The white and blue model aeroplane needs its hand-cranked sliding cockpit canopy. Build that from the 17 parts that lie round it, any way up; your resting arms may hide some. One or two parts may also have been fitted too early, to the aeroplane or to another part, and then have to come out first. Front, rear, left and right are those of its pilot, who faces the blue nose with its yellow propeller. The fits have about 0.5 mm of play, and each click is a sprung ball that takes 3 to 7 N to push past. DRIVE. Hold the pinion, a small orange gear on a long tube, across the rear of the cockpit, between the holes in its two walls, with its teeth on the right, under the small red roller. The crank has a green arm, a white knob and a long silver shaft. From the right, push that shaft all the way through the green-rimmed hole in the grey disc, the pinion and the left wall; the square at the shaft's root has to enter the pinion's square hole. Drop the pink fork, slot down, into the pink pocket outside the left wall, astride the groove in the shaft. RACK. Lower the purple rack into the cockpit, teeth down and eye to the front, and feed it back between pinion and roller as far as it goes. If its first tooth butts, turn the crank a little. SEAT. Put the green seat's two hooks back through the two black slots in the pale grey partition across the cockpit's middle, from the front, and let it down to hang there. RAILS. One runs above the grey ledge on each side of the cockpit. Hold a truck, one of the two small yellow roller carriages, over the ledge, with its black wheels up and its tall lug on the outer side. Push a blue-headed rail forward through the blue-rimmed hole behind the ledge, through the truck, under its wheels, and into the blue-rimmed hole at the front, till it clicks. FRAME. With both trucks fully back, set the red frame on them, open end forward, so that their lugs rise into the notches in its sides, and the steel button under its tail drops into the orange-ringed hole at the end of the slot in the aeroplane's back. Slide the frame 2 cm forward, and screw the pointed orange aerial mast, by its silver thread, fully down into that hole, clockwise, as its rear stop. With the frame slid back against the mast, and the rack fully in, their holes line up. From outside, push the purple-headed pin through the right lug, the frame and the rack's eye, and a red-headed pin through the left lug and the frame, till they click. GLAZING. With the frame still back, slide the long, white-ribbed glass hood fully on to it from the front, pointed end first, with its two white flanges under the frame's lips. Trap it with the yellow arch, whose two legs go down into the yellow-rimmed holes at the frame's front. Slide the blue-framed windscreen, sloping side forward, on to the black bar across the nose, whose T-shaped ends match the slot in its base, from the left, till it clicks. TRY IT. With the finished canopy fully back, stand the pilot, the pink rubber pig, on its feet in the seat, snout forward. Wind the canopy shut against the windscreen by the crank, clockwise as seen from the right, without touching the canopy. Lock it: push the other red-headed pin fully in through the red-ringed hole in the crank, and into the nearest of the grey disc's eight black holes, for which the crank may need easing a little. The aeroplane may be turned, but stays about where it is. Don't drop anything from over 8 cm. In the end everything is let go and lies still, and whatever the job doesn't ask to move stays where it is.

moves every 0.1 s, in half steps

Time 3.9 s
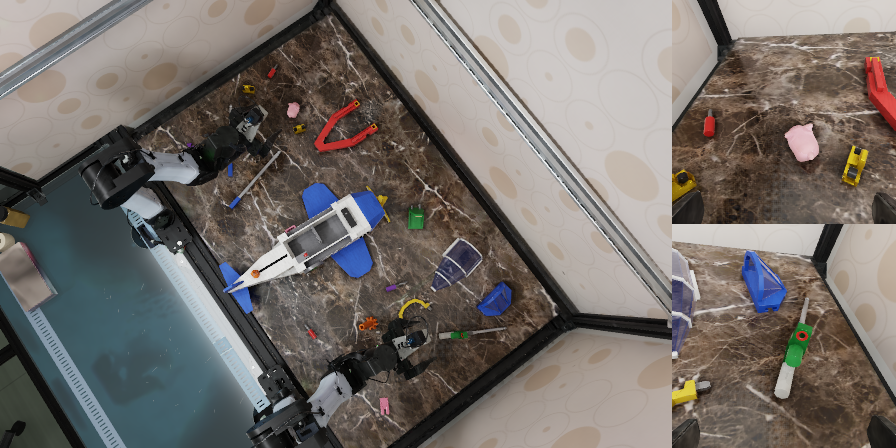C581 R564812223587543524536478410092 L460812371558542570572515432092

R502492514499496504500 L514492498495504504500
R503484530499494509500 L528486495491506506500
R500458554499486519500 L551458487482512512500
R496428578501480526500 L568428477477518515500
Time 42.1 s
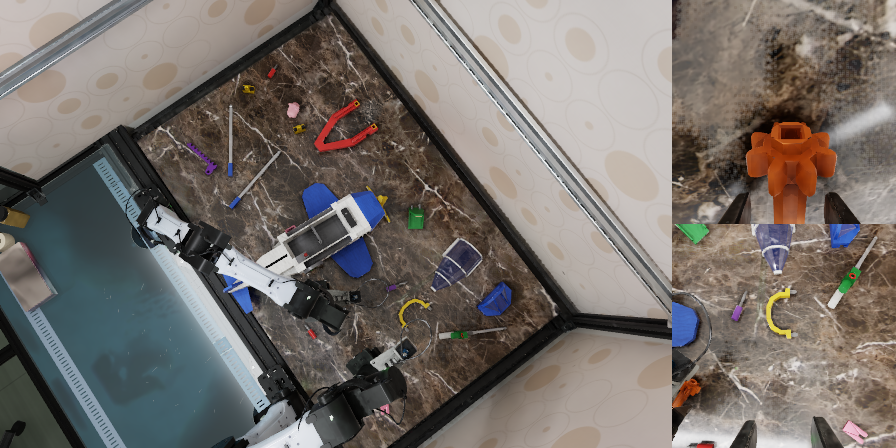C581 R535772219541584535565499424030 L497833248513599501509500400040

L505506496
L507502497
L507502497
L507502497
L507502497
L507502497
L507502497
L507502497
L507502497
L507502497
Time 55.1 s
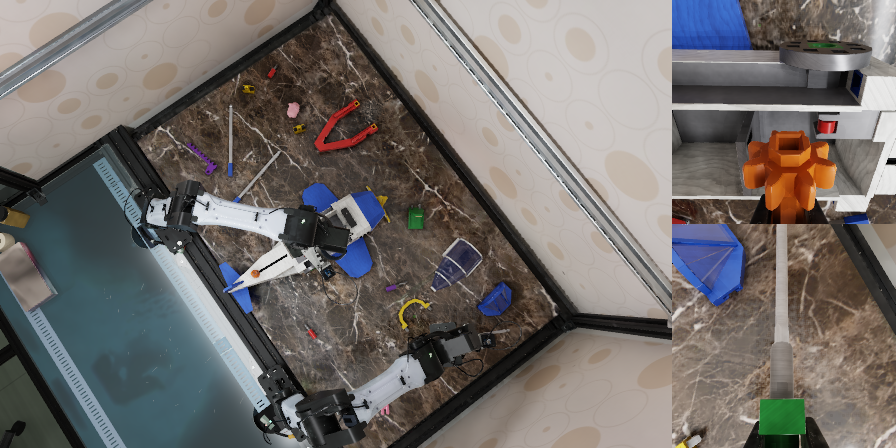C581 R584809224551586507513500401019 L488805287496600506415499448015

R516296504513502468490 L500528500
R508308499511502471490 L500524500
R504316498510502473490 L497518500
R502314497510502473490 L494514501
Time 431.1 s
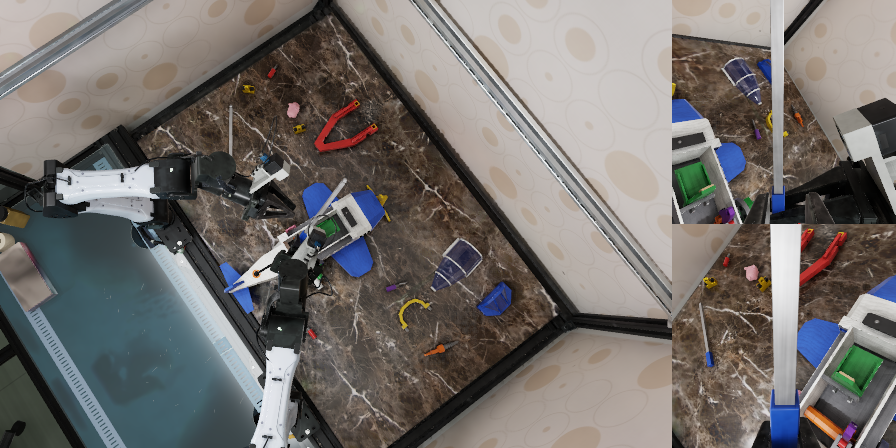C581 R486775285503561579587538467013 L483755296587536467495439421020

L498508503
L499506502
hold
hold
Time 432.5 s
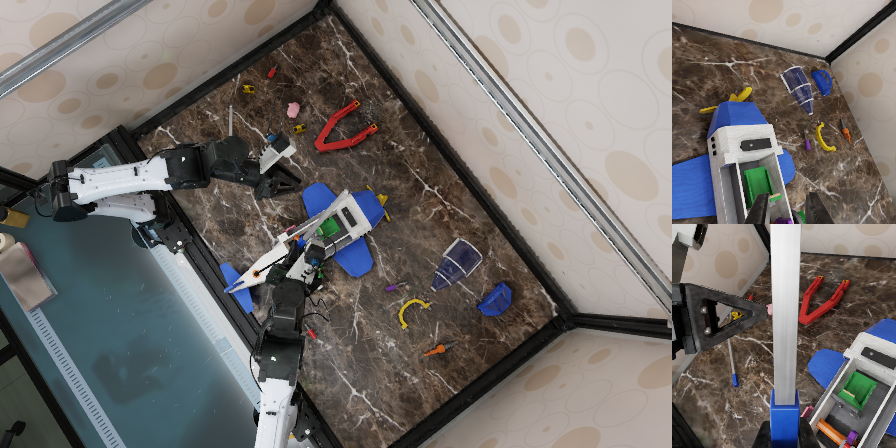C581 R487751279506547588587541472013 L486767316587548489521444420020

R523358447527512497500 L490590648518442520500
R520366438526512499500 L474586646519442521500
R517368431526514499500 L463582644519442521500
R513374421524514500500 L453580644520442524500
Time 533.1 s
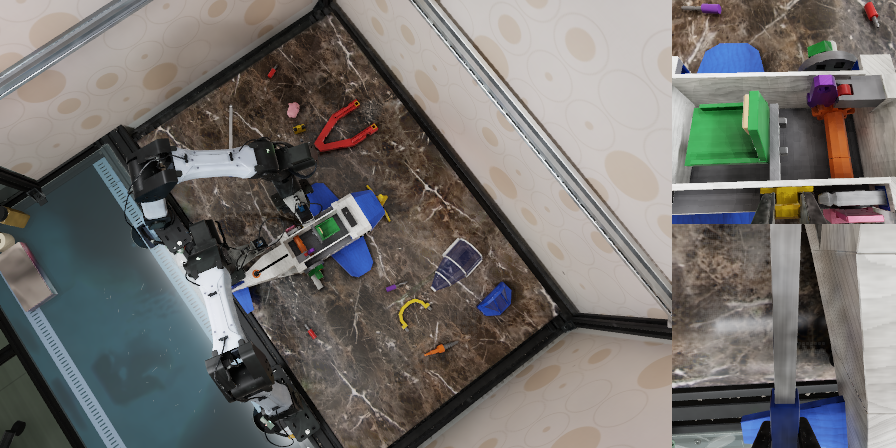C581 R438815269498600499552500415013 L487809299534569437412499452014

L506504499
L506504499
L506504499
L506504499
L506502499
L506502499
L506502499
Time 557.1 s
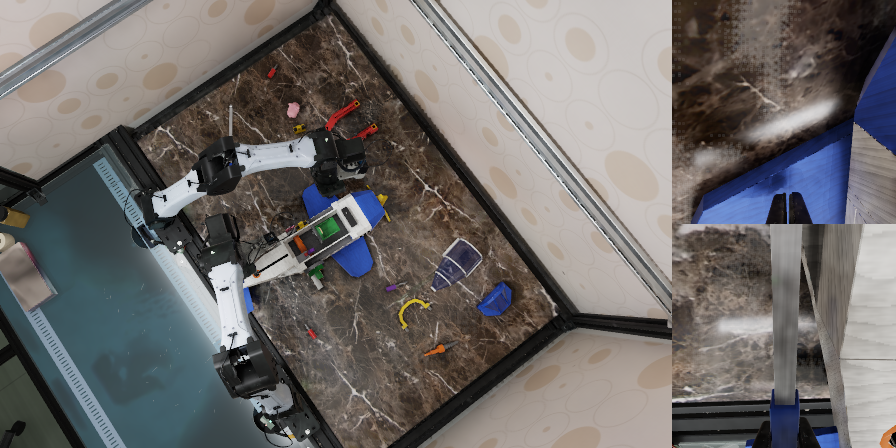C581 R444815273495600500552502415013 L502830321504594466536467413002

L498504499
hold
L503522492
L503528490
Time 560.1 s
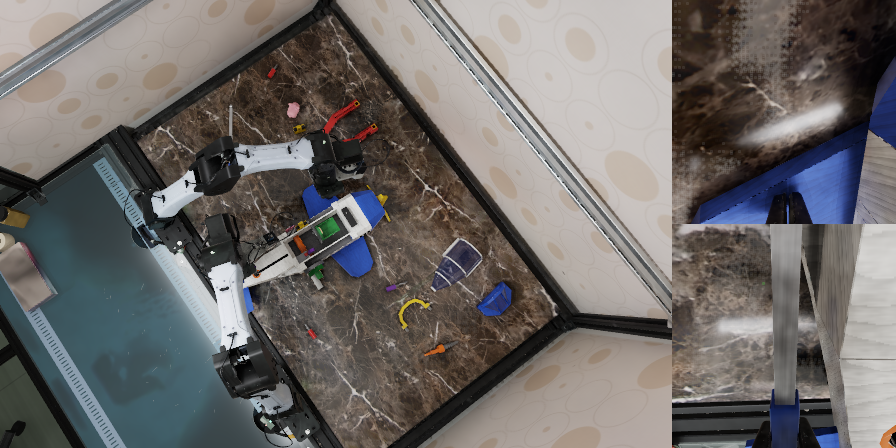C581 R444815273495600500552502415013 L502832321506594466539467414002

R506506499 L503572472499506504500
R506506502 L503574472499506504500
R506506502 L503574472499506504500
R504506501 L503574472499506504500
R506506499 L503574472499506504500
R507506500 L503574472499506504500
R506506499 L503574472499506504500
R506506499 L503574472499506504500
R506506499 L503574472499506504500
R506506499 L503574472499506504500
R506506499 L503574472499506504500
R506506499 L503574472499506504500
R506506499 L503574472499506504500
R503502500 L503574472499506504500
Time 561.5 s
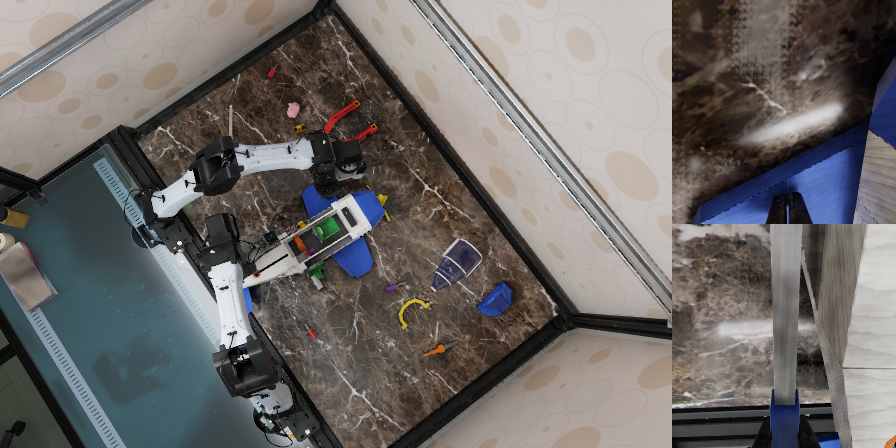C581 R444816273497600500552502415013 L502832321506594466539467414002

L503574472499506504500
L503574472499506504500
L503574472499506504500
L503574472499506504500
L503574472499506504500
L503574472499506504500
L503574472499506504500
L503574472499506504500
L503574472499506504500
R499500494 L503574472499506504500
R497500493 L503574472499506504500
R499500494 L503574472499506504500
R499500494 L503576472499506504500
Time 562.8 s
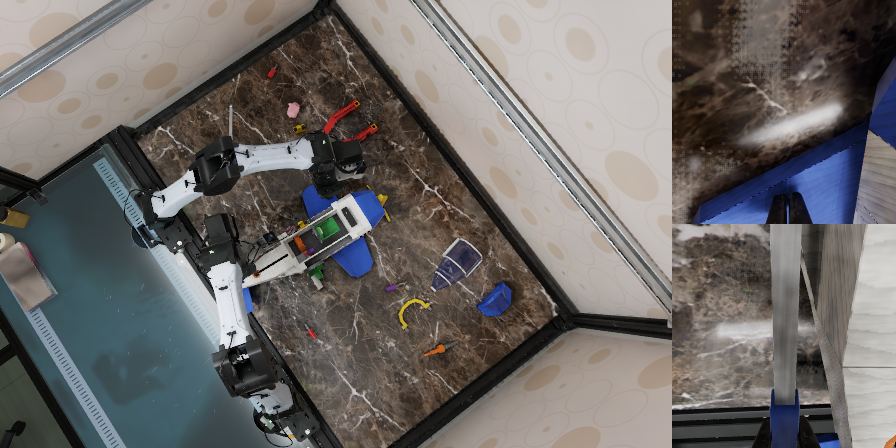C581 R444816273498600500552501415013 L502832321507594467539467414002

R501500496 L503574472499506504500
R501500496 L503574472499506504500
R501500496 L503574472499506504500
R501500496 L503574472499506504500
R501500496 L503574472499506504500
R501500496 L503574472499506504500
R501500496 L503574472499506504500
R501500496 L503574472499506504500
L503574472499506504500
L503574472499506504500
R500498497 L503574472499506504500
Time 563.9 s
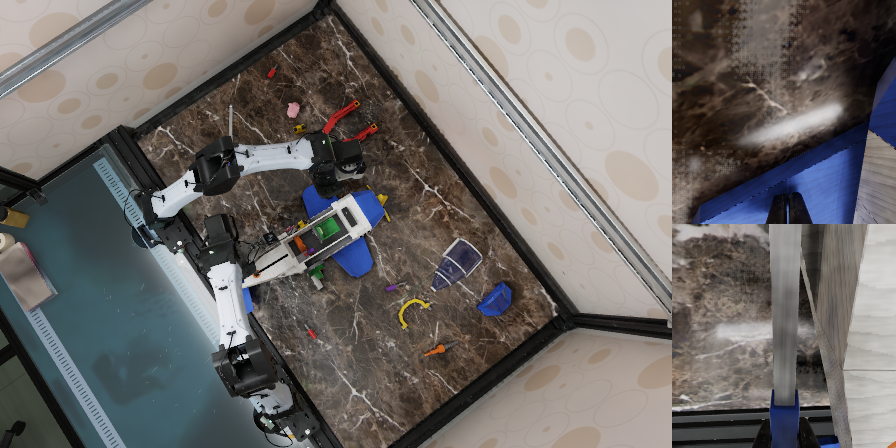C581 R444816273498600500553501415013 L502832321507594467539467414002

R500496497 L503574472499506504500
R500496497 L503574472499506504500
R500496497 L503574472499506504500
R500496497 L503574472499506504500
R500496497 L503574472499506504500
R500496497 L503574472499506504500
R500496497 L503574472499506504500
R500496497 L503574472499506504500
R500496497 L503574472499506504500
R500498497 L503574472499506504500
L503574472499506504500
L503574472499506504500
L503574472499506504500
L503574472499506504500
L503574472499506504500
L503574472499506504500
L503574472499506504500
L503574472499506504500
R505502503 L503574472499506504500
R507506507498500496500 L503574472499506504500
R509510511 L503574472499506504500
R508512513 L503574472499506504500
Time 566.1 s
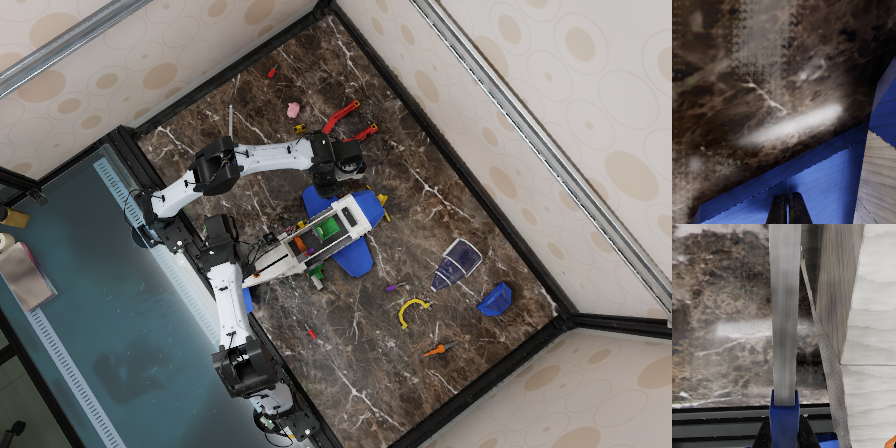C581 R444816273498600500553501415013 L502832321507594467539467414002

R510512514499498494500 L503574472499506504500
R513512517500500493500 L503574472499506504500
R516510522500500493500 L503574472499506504500
R521510525501502491500 L503574472499506504500
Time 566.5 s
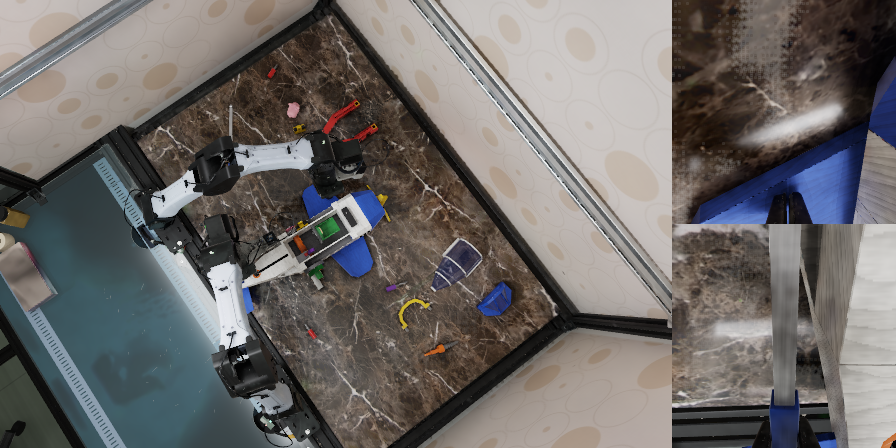C581 R444816272498600499553501415013 L502832321507594467539467414002

R523510526501502491500 L503574472499506504500
R528512530504502491500 L503574472499506504500
R533512533505502489500 L503574472499506504500
R538512537505502489500 L503574472499506504500
R538512537505502489500 L503574472499506504500
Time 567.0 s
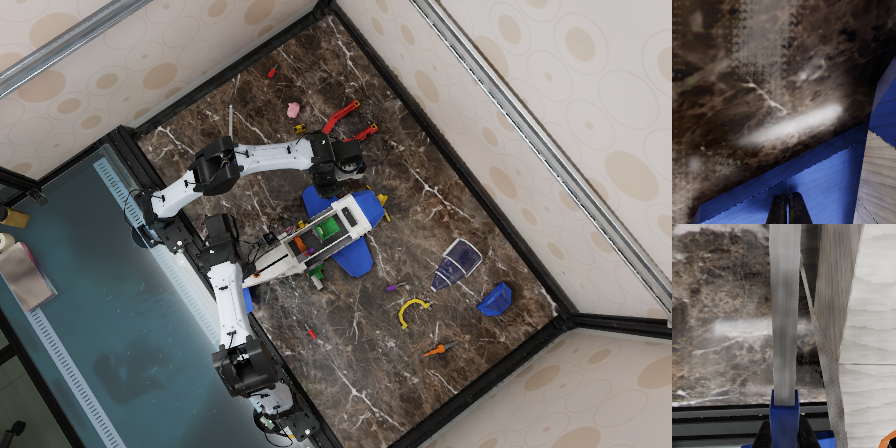C581 R444816272497600499554500416013 L502832321507594467539467414002

R542512540507502487500 L503574472499506504500
R547514544508504486500 L503574472499506504500
R552514547508504486500 L503574472499506504500
R552514547509504484500 L503574472499506504500
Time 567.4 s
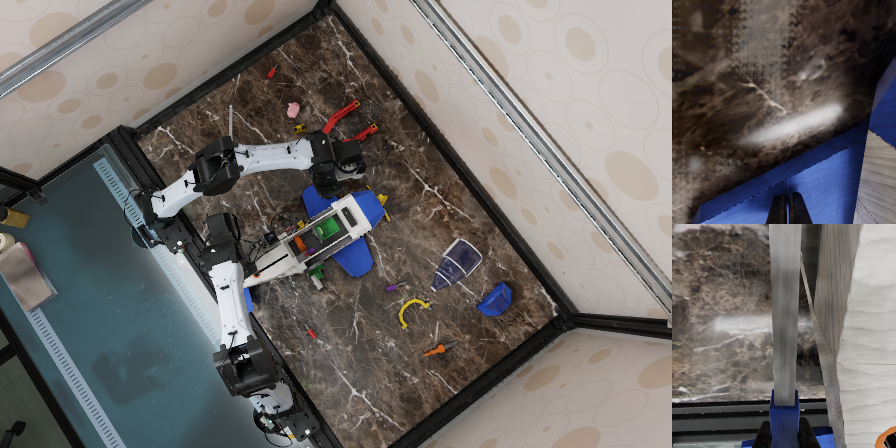C581 R444815272495600498554500416013 L502832321507594467539467414002

R549516545508504486500 L503574472499506504500
R545518544508504486500 L503574472499506504500
R549518548508504486500 L503574472499506504500
R554518551509504484500 L503574472499506504500
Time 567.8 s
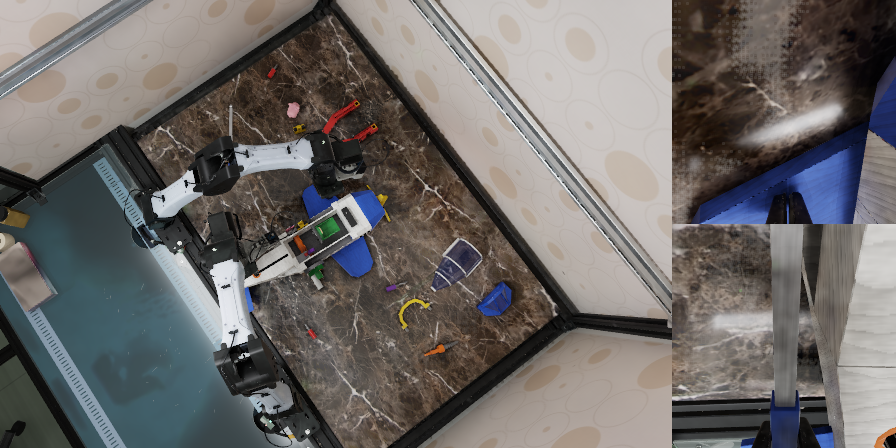C581 R444815272494600496554500416013 L502832321507594467539467414002

R560516553510504485500 L503574472499506504500
R560516553512504484500 L503574472499506504500
R564518555510504483500 L503574472499506504500
R570518557511506481500 L503574472499506504500
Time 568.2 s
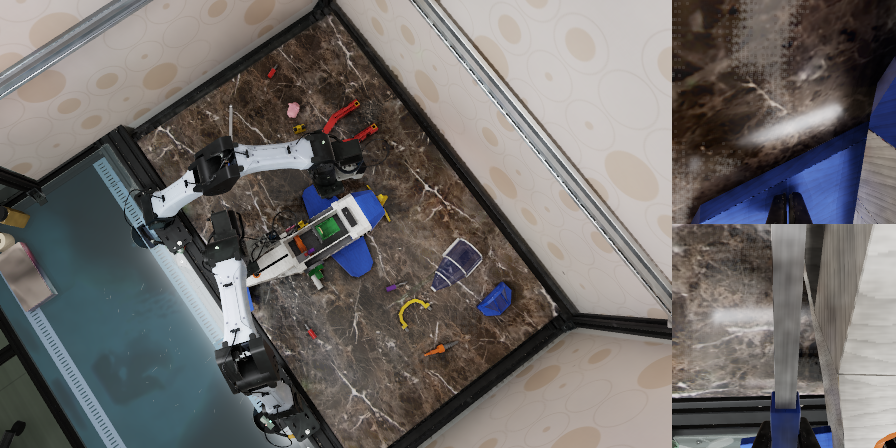C581 R445815273492600495555500416013 L502832321507594467539467414002

R500500500500500500500 L503574472499506504500
R500500500500500500500 L503574472499506504500
R503502502 L503574472499506504500
R505502506 L503574472499506504500
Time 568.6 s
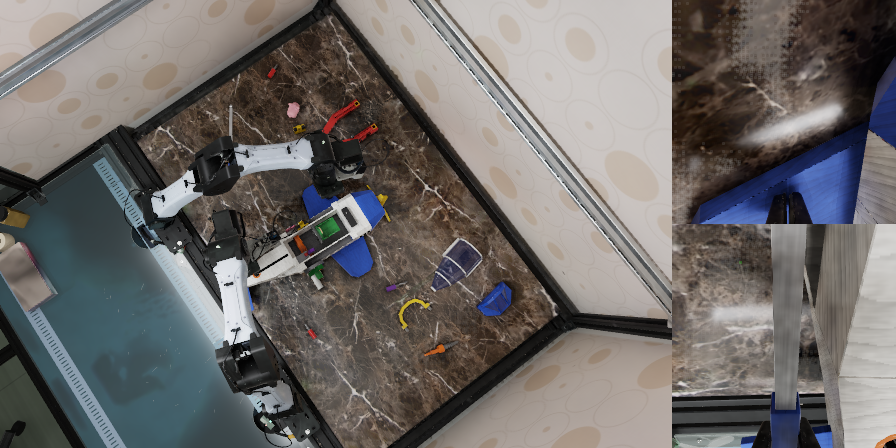C581 R445815273491599494555500416013 L502832321507594467539467414002

R504502505 L503574472499506504500
R504502505501500498514 L503574472499506504500
R504502505501500498506 L503574472499506504500
R504502505 L503574472499506504500
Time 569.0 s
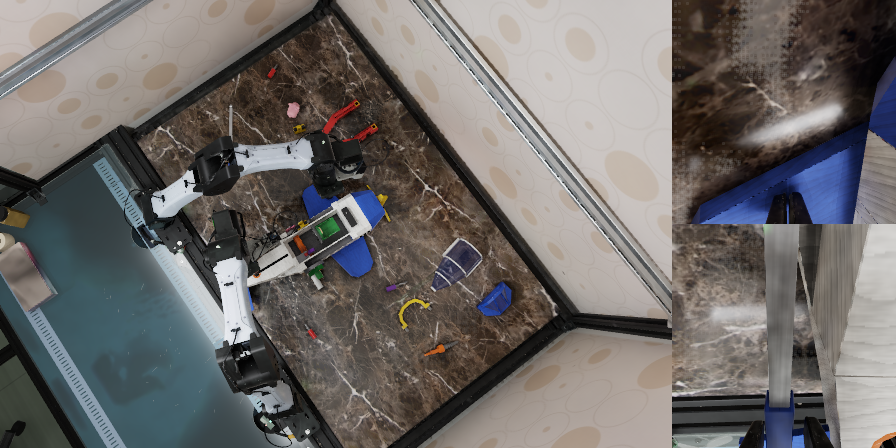C581 R445815272491599494555500416021 L502832321507594467539467414002

R503502507 L503574472499506504500
R503502510 L503574472499506504500
R503502510 L503574472499508504500
R503502510 L503574472499506504500
R503502510 L503574472499508504500
R503502510 L503574472499506504500
R503502510 L503574472499506504500
R503502510 L503574472499506504500
R501502508 L503574472499508504500
R501502508 L503574472499506504500
R503502507 L503574472499506504500
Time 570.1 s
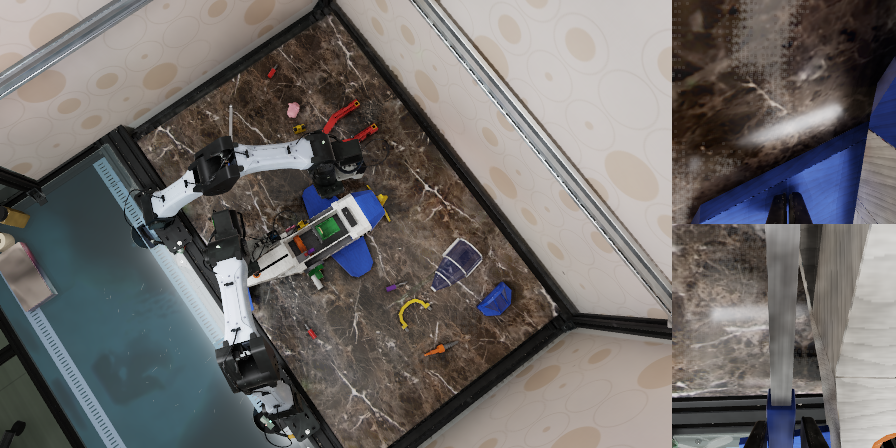C581 R445815272491599494555500416019 L502832321507594467539467414002

R503502507 L503574472499506504500
R501502506 L503574472499506504500
R501502506 L503574472499506504500
R501502506 L503574472499506504500
R501500506 L503574472499506504500
R501502506 L503574472499506504500
R501500506 L503574472499508504500
R501500506 L503574472499508504500
R501500506 L503574472499506504500
R501500506 L503574472499506504500
R501500506 L503574472499506504500
R499500504 L503574472499508504500
R499500504 L503574472499508504500
L503574472499506504500
L503574472499506504500
L503574472499506504500
L503574472499508504500
L503574472499508504500
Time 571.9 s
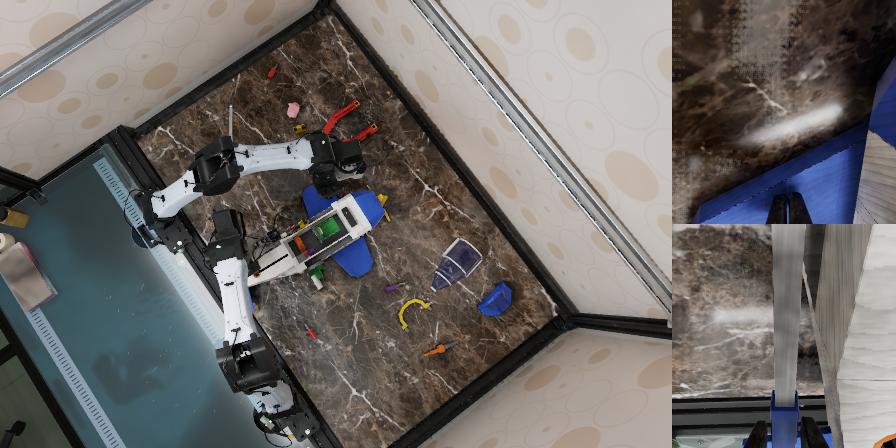C581 R445815273491600495554501416019 L502832321507594467539467414002

L503574472499508504500
R494506498503502495500 L503574472499506504500
R491506496507502490500 L503574472499506504500
R490506493504502491500 L503574472499506504500
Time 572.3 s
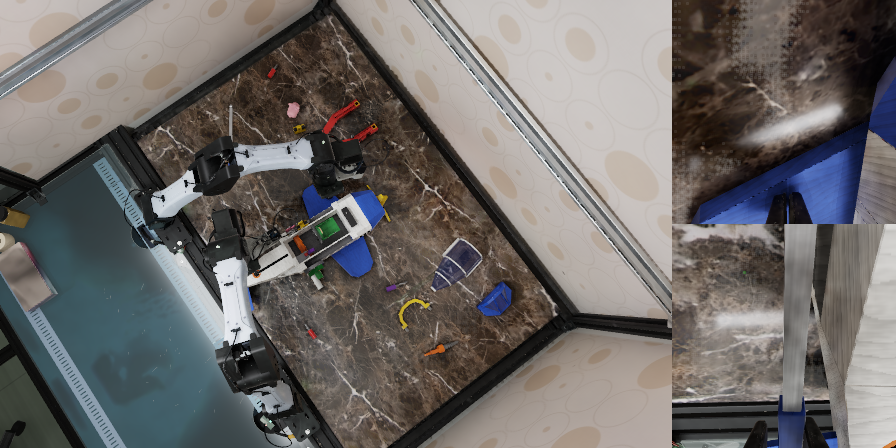C581 R445815274493600498554502416019 L502832321507594467539467414002

R488508486505504489500 L503574472499506504500
R486506485508504486500 L503574472499508504500
R497504488505504489500 L503574472499506504500
R503496495506504492500 L503574472499508504500
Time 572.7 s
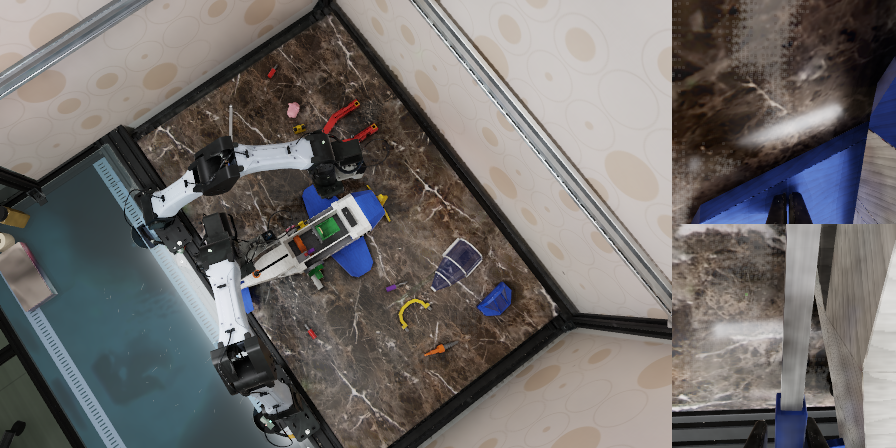C581 R443817274499600500554500416019 L502832321507594467539467414002

R508492499505504496500 L503574472499506504500
R511492498 L503574472499508504500
R513492499 L503574472499506504500
R512492497 L503574472499506504500
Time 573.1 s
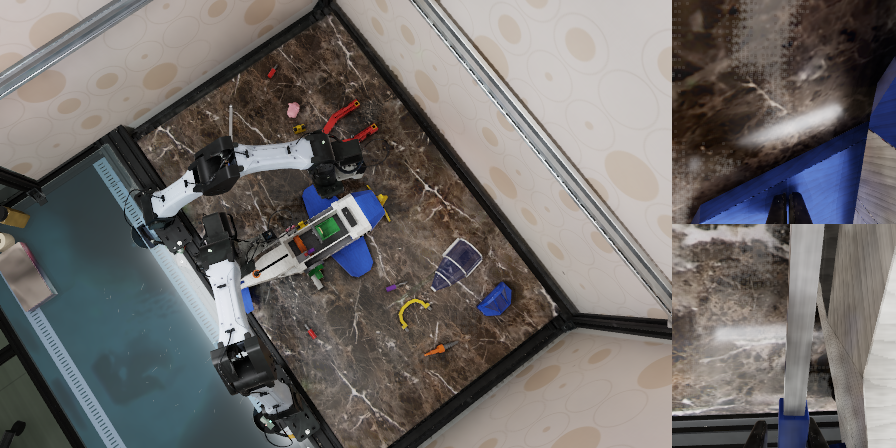C581 R444817274500600501553501415019 L502832321507594467539467414002

R511492495 L503574472499506504500
R506492495 L503574472499508504500
R505492493 L503574472499508504500
R505492493 L503574472499506504500
R503492495 L503574472499506504500
R505492493 L503574472499506504500
R505492493 L503574472499508504500
R503492495 L503574472499508504500
R505492493 L503574472499506504500
R505492493 L503574472499506504500
R505492493 L503574472499506504500
R505492493 L503574472499508504500
R505492493 L503574472499508504500
